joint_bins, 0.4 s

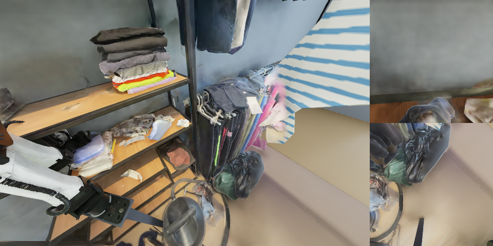R joints -13 76 98 -84 -6 -12, 271 -445 599, 47 0 -88, 1 -100 1, 94. L joints 65 86 19 51 29 2, 230 691 406, 80 54 -26, 58 -81 11, 71. Camera -4 25 768, 71 23 -67, 21 -97 -11

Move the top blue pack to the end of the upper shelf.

128 128 128 128 128 128 255 128 128 128 128 127 128 196
